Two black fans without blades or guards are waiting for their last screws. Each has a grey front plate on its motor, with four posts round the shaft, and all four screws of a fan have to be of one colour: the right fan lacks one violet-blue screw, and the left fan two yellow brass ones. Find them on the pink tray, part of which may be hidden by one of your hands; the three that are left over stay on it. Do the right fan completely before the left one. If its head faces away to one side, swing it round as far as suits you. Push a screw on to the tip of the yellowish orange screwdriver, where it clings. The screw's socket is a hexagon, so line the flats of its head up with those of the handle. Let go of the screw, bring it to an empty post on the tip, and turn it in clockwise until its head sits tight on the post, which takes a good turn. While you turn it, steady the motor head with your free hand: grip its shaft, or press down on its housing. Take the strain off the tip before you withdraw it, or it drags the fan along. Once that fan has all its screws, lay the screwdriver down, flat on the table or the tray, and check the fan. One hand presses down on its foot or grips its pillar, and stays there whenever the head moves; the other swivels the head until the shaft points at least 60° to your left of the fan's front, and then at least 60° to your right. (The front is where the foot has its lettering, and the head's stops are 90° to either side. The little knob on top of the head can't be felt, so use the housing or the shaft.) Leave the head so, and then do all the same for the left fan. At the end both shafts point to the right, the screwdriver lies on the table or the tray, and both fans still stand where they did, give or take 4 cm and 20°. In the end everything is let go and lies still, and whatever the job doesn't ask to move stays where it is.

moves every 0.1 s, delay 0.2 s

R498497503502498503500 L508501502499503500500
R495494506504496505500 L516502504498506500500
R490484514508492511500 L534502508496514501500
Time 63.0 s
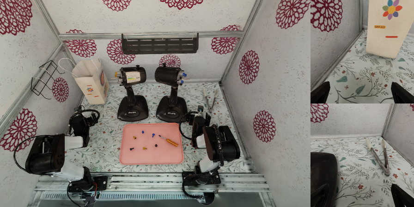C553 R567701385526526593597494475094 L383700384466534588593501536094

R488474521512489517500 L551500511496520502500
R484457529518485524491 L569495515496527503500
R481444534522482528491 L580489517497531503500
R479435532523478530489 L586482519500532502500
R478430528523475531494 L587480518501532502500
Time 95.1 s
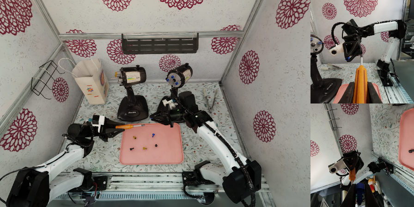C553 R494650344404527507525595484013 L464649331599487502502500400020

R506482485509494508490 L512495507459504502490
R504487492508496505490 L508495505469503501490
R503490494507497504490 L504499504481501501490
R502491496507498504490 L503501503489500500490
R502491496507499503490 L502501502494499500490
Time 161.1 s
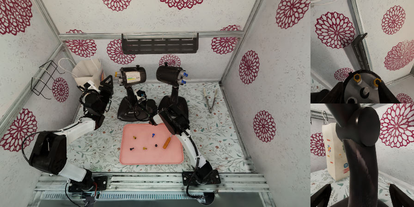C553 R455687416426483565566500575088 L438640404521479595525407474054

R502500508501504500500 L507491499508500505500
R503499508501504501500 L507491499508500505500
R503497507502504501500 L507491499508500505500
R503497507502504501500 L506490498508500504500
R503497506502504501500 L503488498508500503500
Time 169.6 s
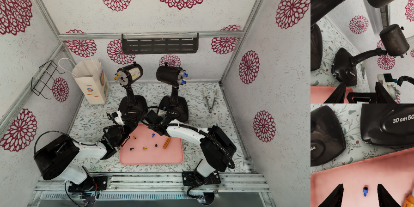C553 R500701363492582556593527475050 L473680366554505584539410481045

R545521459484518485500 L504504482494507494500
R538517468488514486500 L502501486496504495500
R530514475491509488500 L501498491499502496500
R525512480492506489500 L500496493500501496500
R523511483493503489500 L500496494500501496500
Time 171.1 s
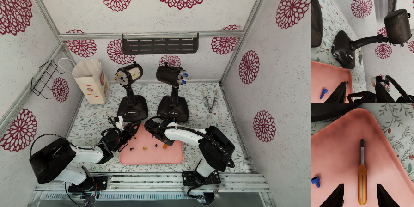C553 R516710346519592534585501448049 L475684358565510576530406486045

L500502500
hold
L500502500
L500502500
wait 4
R495501495497500502500
R491504488495499504500
R484508476490499506500
R478512464486499508500
R480520470488500508500
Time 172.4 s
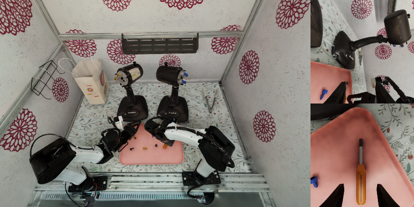C553 R515710344518593532586501449049 L475684358564510576530406486045

R486528479490501506500
R493528489493502504493
R495524495495502502493
R495516497496502502490
R496513498496501502494
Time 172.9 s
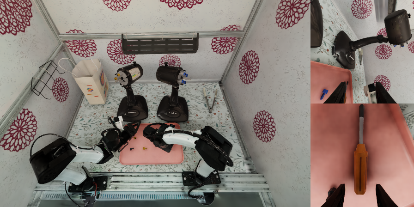C553 R512717337514596524587500450045 L475684358564510576531406486045

R497510497496501502500
R497508496496501501500
R498506496497501501500
R498506496497501501500
R498506496497501501500
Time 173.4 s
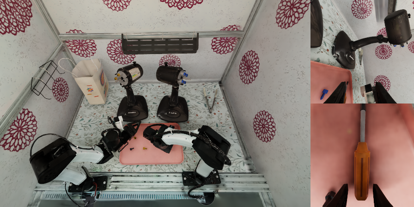C553 R511720337513596524586501450037 L475684358564510576531406486045

R498505496497501500500
R498504497497501500500
R499503498
R498501499
hold
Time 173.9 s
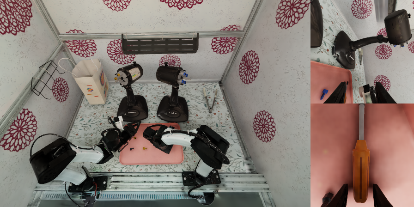C553 R511721336513597522586500449037 L475684358564510576531406486045

hold
hold
R499498501
R499498501
R499498501
R499498501
R499499501
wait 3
R500499500500500500463
R500499500500500500463
R500500500500500500481
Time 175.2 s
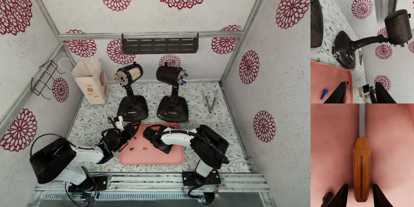C553 R510721336512597521586500449029 L475685358564510576531406486045

R500500500500500500481
R501500500500500500481
R503496499499500499490 L503509499498504505500
R505491497499500498490 L507519498495508511500
R503479499500497499490 L513529495492517520500
R500469501501495501490 L518533494490524527500
R499467502504485502490 L521528491490531529500
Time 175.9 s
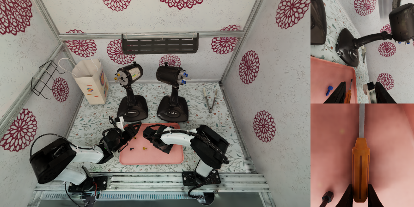C553 R511720335514597520586499449020 L476689357566517573537408488045

R499470502506475502490 L520525486488535529500
R503479500508467500490 L516524480487538527500
R505484501509463498490 L513524477485539526500
R507489501511462496490 L511521474484541522500
R504490503512461495490 L510515472483542519500
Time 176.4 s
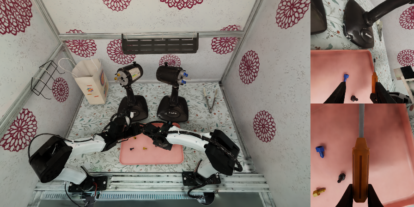C553 R510709336503596528596505472020 L483697357576551542562424479045

R502489504514460495490 L509505472483543512500
R500489505516460495490 L509497471482543507500
R499488506517461495490 L510491470482543501500
R498488506519462495490 L511486469481542496500
R498488507520463494490 L511482468480540490500
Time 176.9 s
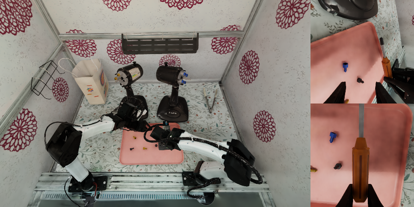C553 R512705335493593537599502513020 L489700355575567500561432461045

R498488506521463493490 L511478468478537486500
R497488507521465493490 L512476469477532482500
R497488506520468493490 L513473471477528480500
R496491506517474494490 L512475476481521481500
R495493505514480495490 L510478482485515482500
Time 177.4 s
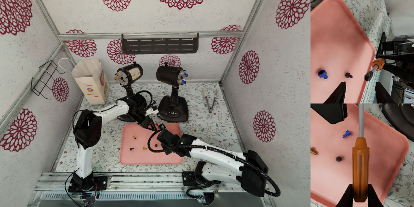C553 R514701335482585549584488553020 L497697351570556456532420449045

R494495505510487498490 L510483483490509486500
R494496505508493500490 L514486483494504489500
R494496506506496502490 L519491478494502493500
R494497505505498503490 L524495474494501495500
R493496506505498504490 L521491474492500497500
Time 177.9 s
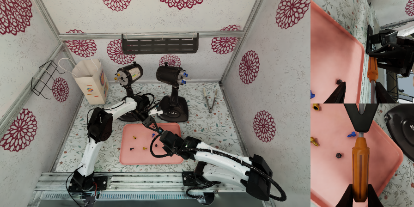C553 R515700335478582552571477566020 L502697349569542441510414450045

R489490508506499506490 L519486472491500498500
R484485511507500509490 L516479475491500498500
R482484512507500510490 L514477476492501497500
R481484512507500510490 L512477477492503497500
R480485511506499511490 L512477476493504496500
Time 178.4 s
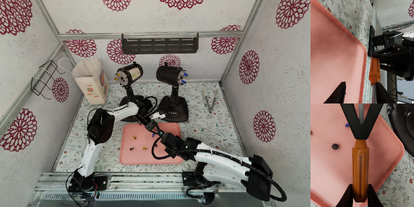C553 R518703334483584551569473568020 L505701346570542443513413452046

R479485510506499511490 L511478475493504496500
R479485510506499511490 L511478475493504496500
R480486510506499511490 L511478476493504496500
R480486510506499510490 L511479476493504496500
R480487510505499510490 L511480476493504496500
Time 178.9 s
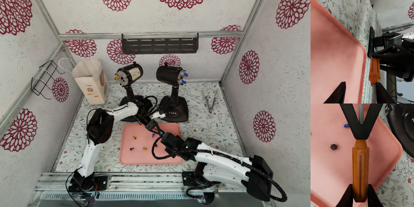C553 R519703334483584552569473567020 L505701347571542443513413452046

R479487510505499510490 L511480476493504496500
R479487510505499510490 L511480476493505496500
R479487510505499510490 L511480476494505496500
R479487510505499510490 L511480476494505496500
R479487510505499510490 L511480476494505496500
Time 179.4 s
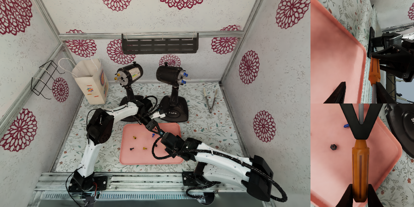C553 R519703334483584552569472567020 L505701347571542443514413453046

R479487510505499510490 L511480476494505496500
R479487510505499510490 L511480476494505495500
R479487510505499510490 L511480476494505495500
R500500500500500500490 L500500500500500500500
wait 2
L500499498
R502500498 L494495500498500501500
R504501496 L489491502497500502500
R508502493 L484486506497500502500
R512504490 L479482511497499502500
R515508488498502498490 L476485515500498504500
R520514485496502495490 L473489520502496505500
R522519486492506493490 L478499526512489509500
R522522486489509493490 L483506532522482512500
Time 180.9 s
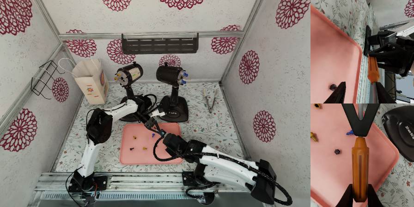C553 R518699334476579556570474567021 L504695346569542442512413452046

R519524489486514495490 L484506534525473514500
R515524492484518497490 L487505537524466514500
R512525493482521498490 L492501536520460509500
R509524494481523500490 L497497535518457504500
R506519496482524502490 L500492532515456498500
